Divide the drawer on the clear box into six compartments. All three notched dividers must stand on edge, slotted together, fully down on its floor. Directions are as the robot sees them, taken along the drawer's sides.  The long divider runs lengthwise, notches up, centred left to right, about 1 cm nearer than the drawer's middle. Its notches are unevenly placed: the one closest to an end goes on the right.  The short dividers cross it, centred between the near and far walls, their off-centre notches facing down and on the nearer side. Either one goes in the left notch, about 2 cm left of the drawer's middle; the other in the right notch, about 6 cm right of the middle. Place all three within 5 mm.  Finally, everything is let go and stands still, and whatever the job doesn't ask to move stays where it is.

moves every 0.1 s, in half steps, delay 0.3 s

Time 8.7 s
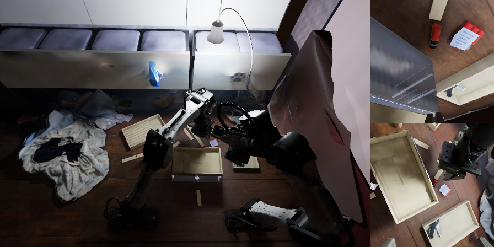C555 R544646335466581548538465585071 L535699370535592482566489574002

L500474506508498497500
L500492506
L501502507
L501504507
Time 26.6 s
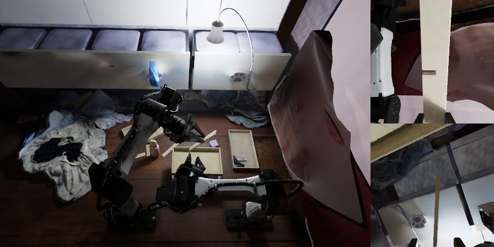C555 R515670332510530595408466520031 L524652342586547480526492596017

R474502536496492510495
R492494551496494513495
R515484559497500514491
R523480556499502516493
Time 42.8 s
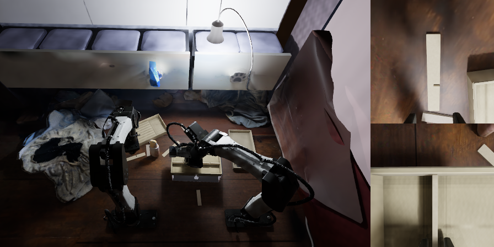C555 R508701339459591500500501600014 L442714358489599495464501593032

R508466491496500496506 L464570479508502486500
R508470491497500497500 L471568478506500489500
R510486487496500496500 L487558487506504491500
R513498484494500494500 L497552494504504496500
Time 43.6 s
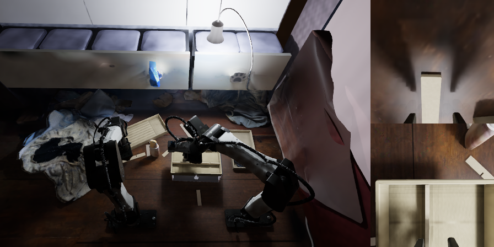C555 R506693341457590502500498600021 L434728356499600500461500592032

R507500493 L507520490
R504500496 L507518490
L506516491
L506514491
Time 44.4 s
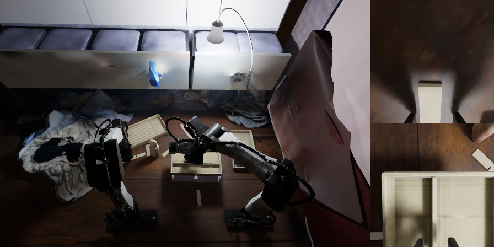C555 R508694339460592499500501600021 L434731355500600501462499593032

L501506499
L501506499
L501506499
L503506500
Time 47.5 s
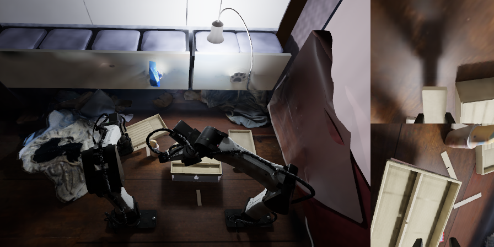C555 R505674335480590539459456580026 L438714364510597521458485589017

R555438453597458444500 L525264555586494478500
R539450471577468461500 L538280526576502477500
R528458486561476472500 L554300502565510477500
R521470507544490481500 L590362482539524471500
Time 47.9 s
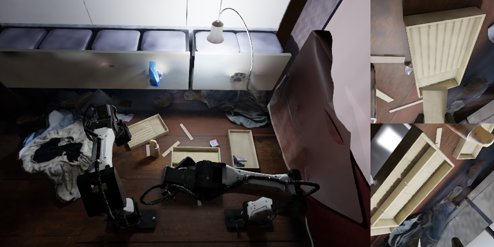C555 R510666319486569571427444540028 L441688372518582554449461577017

R520480517534498485500 L620414472517538469500
R517486520527500487500 L652466450493550462500
R514490517523502488500 L669492433478558459500
R516490515520500488500 L669504413466558458500
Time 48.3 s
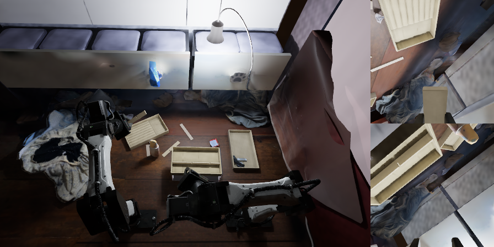C555 R511662315482558580421444523028 L450671372532568566450453573017

R514490514520500488500 L663514399457558458500
R513492513518500490500 L653512381450558457500
R507490510513500493500 L644508367446556458500
R504492507510500496500 L627500364446554464500
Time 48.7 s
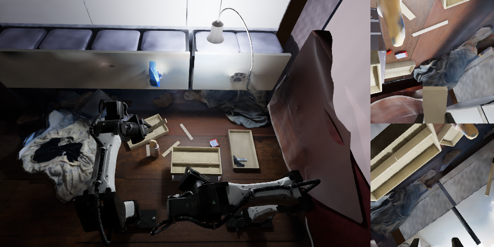C555 R512662316483555582419445521028 L476675362562568539469475592017

R501494504 L614496366449550469500
L581490394460538478500
L556486417472528483500
L529480450483514489500
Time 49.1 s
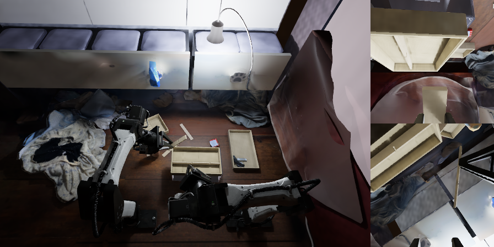C555 R513661317485550585418446517028 L498680344578562500496504600017

R499504499 L515480467490508490500
R499504499 L510480476493504493500
R499504499 L507482479494504494500
R499504499 L505482480494502494500
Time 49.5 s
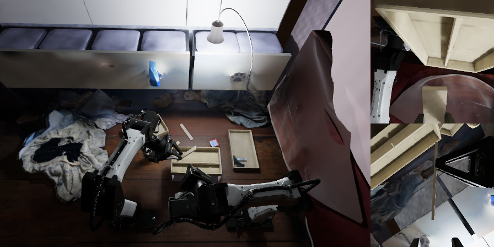C555 R513660317485550585418446517028 L504681337580558486507515599017

L505482480494502494500
L504482484497502494500
L504484487
L501486493
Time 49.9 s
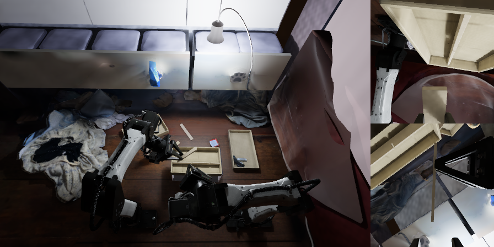C555 R513661317485550585418446517028 L504680336581557484508516598017

L501488496
L499490499
L500492500
L500496503
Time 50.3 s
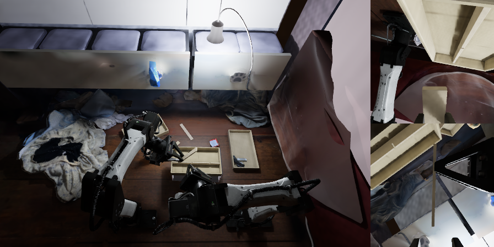C555 R513661317485550585418446517028 L505679334581555482509519598018

hold
hold
hold
hold
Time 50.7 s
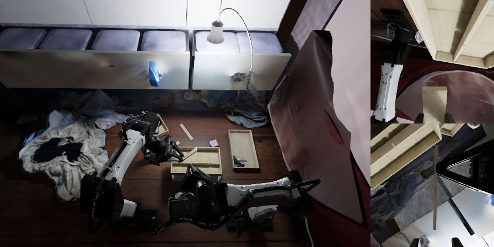C555 R513661317485550585418446517028 L505678334582555483509517598018

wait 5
R470504507497492506500
R442506513496484510500
R454514544496486510495
R477516575497494511495
R504514588499502510494
R512506582500504508500
R505500558500504508500
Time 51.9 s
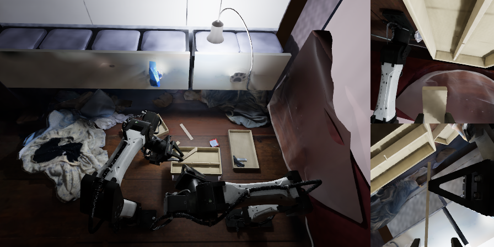C555 R510666322482551584416448514024 L505678334582555483509517598018

R503496540500502508500
R497490520499500510500
R497488511499500510500
R497486509500500511500
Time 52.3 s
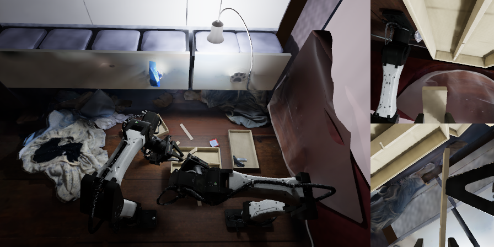C555 R513669333486551585416448517021 L505678334582555483509517598018

R499486507500502511500
R500486508500502511500
R501486507499502510500
R501488507500502508500
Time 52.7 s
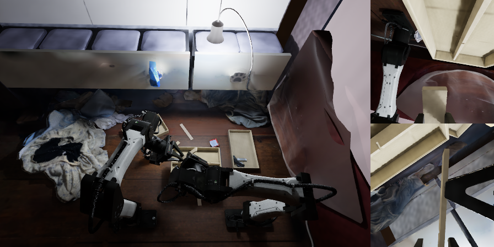C555 R512669333485551584416448516021 L505678334582555483509517598018

R500492503
R497496503
hold
hold
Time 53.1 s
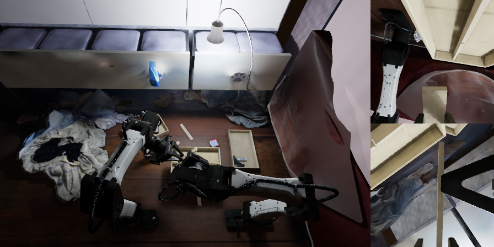C555 R513668334484551585418445517021 L505678334582555483509516598018

hold
hold
R500500500500500500491 L500502500499500501490
R500500500500500500491
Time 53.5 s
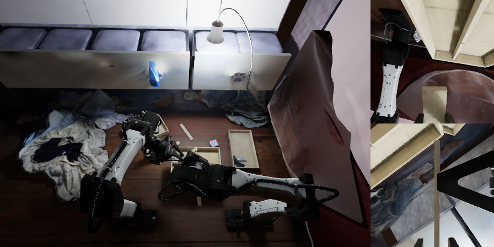C555 R512668335484551585418445517021 L505678334582555483509516598018

R500500500500500500487
R500500500500500500490
R500500500500500500494
hold
hold
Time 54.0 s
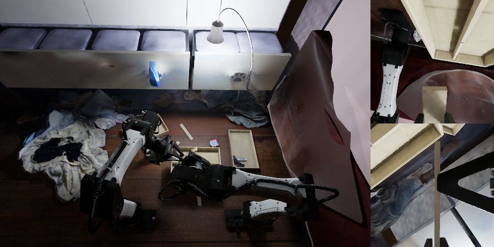C555 R512668335483551585419444517003 L505678334582555483509516598017

hold
L499502499499500501516
L499502499499500501516
L499502499500500500512
hold
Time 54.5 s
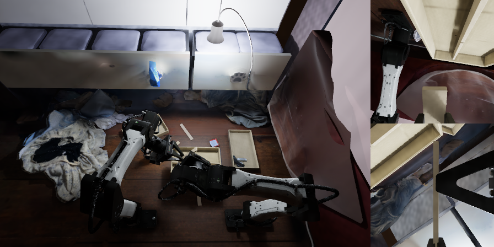C555 R512668335483551585419445517002 L505678334582555483509516598020

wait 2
L483500486499506504500
L466500475499512510500
L446498486510516524500
L428498502524516535500
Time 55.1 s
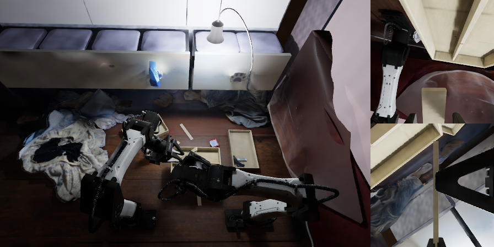C555 R512668335483551585419445517002 L505678334581556483510516598032

L428490502547526552500
L429488492563538564500
R506512494488516524498 L432474484581548574500
R508522491474534550498 L432458478594554581500
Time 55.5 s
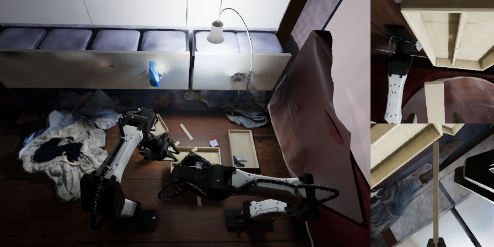C555 R512668335483551585419445517002 L497677336572568486514506599032

R518532493463554573498 L428436482601550579500
R525536497454570587498 L421424492604544579500
R533536498452584592498 L425410497600536564500
R534536497450592597498 L435398495595530551500
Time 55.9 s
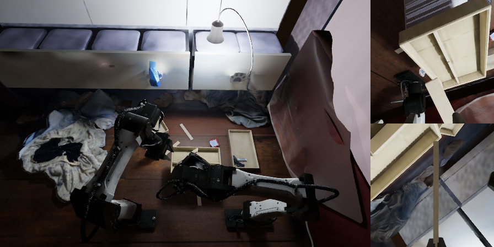C555 R513670334484555582431434530002 L492669332544590506544473586032

R535532493452600598498 L446410498575520532500
R532530490453604597498 L459426499558514521500
R532526487454610595498 L466458509537504514500
R532522484457614592498 L477476512523500511500
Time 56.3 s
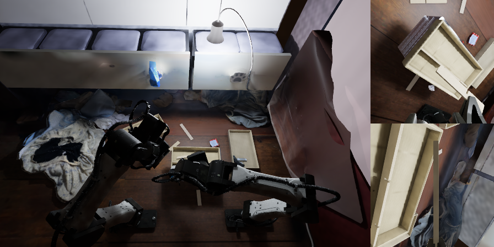C555 R519675335491567574482426565002 L487655327529587540568452555032

R532518481460618590498 L485486513516498507500
R532514481461620585498 L487486510513498504500
R531510480464622580498 L490486510513498504500
R532506478465622575498 L490488510511500503500
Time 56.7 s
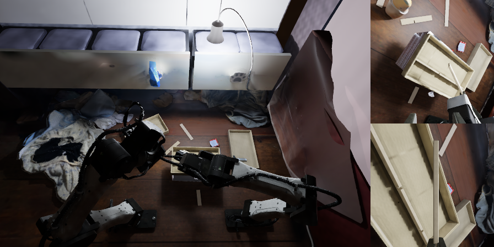C555 R525681334498579562547447570002 L484651327526584548571450549032

R527502481471610564498 L493488507510500501500
R527500484477598553498 L494488506508500500500
R520496488483574537498 L497490506507500499500
R514492491488554527498 L500492506
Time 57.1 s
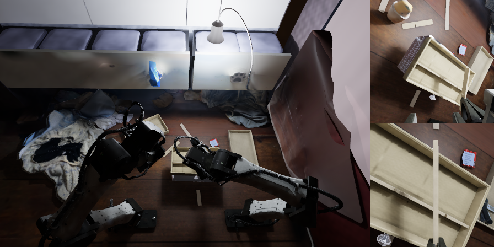C555 R531684333501587549592480534002 L483651328524583550573450547032

R508490494493534518498 L503494506
R504488496496520513498 L506496506
R501488496499512507498 L504496504
R501488499499508504498 L504498504
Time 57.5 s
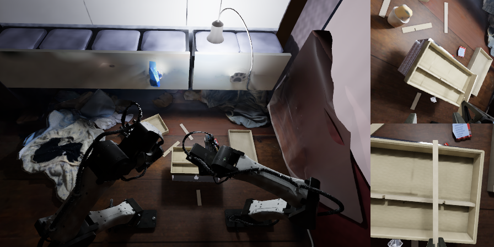C555 R533685332502591542600495506002 L482650328524582552573450546032

R501488499499506504498
R501488499
R501492499
R501496499
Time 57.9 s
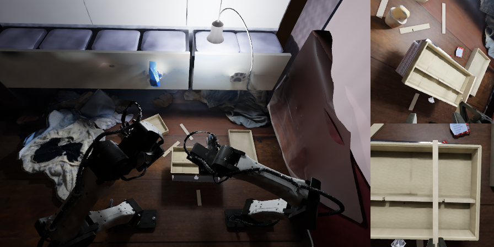C555 R533684332501591542600497503002 L483649328525581553573448545032

hold
hold
hold
hold
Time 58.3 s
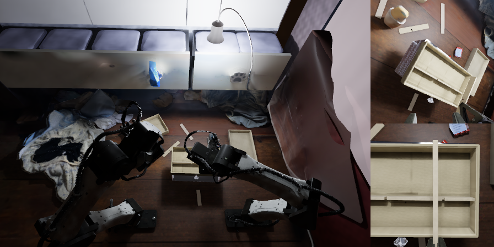C555 R533683331501591541600498501002 L483649328525581553573448545032

R494510494489494503498
R487522490477488506498
R494538500475492503498
R500550511475494500498
R503556517482496496498
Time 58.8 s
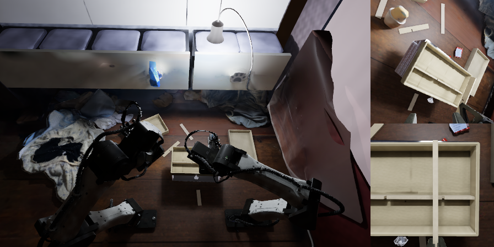C555 R534684331500593538600500500002 L483649328525581553573448545032

R503562517486496495498
R497556514494494494498
R495548517500494494498
R492538511504494496498
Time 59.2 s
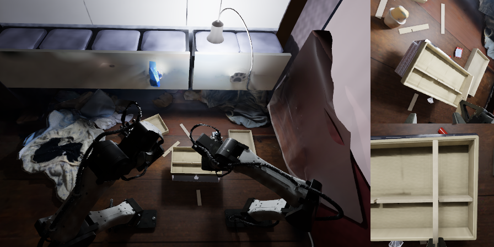C555 R536688333500596529600501497002 L483649328525581553573448545032

R494536509506492494498
R496532504506492494498
R497526503507492493498
R496520507508492494498
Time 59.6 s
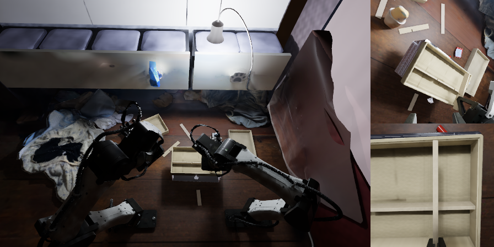C555 R536692334500596528600501497002 L483649328525581553573448545032

R496518510508492494498
R497516511506492494498
R499518513506492494498
R500518514506494494498
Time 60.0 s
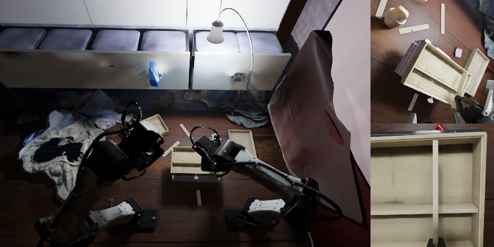C555 R536693334500596529600501497002 L483649328525581553573448545032

R500518514504494493498
R502518513504494493498
R502518510504494493498
R502518510504494493498
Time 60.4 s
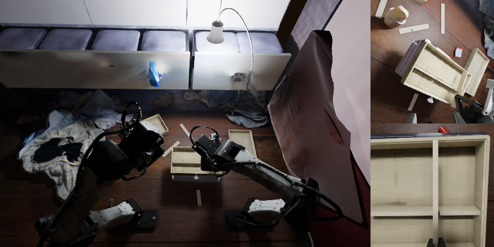C555 R536693335499596529600501498002 L483649328525581553573448545032

R502518510504496493498
R502518510504496493498
R502518510504496493498
R501514507503496494498
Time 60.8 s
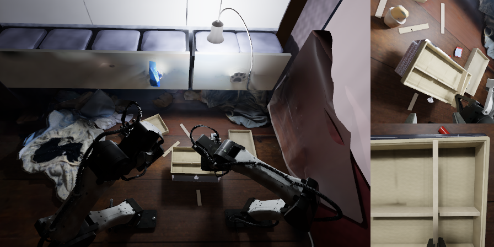C555 R536693335499596530600501499002 L483649328525581553573448545032

R499508504
R499504501
hold
hold
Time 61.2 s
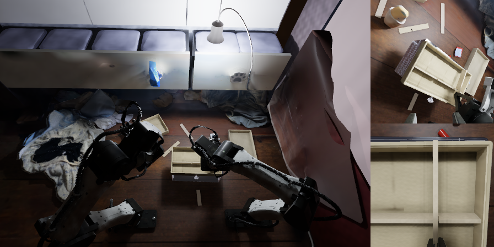C555 R536695336501595531600499500002 L483649328525581553573448545032

hold
hold
R499500501503502500498
R497498506506502500498
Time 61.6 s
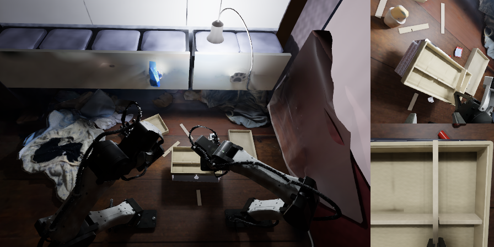C555 R536695336501595532600498500002 L483649328525581553573448545032

R497500506507502501498
R497502503507502501498
R497504500507500501498
R496504499506500503498
R496502499506502506498
R496502499503502506498
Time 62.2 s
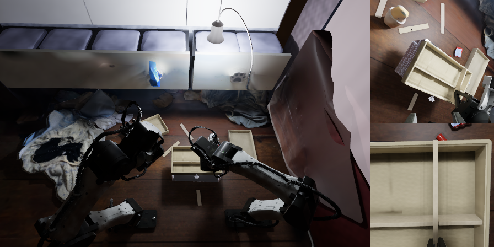C555 R536696337503594534600497501002 L483649328525581553573448545032

R499504496
R499508493
R500510492
R500510492
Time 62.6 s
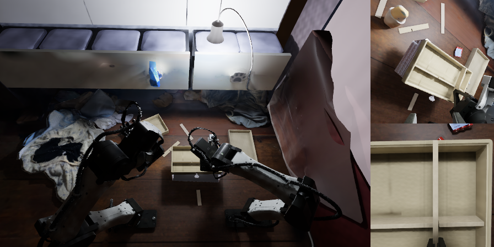C555 R536697338503593536600497501002 L483649328525581553573448545032

R500508492
R496498493
R494496494
R496496493
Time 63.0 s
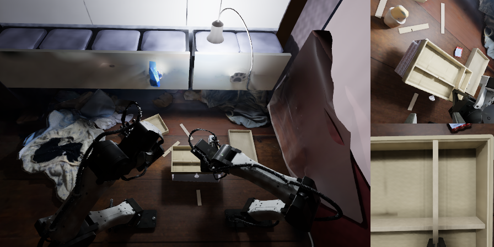C555 R537698338503593536600497501002 L483649328525581553573448545032

R496496493
R496498493
R497498494
R497498494
R497498494
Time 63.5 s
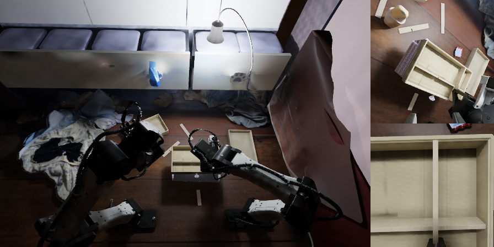C555 R537698337503593537600497500002 L483649328525581553573448545032

R497498497
hold
hold
hold
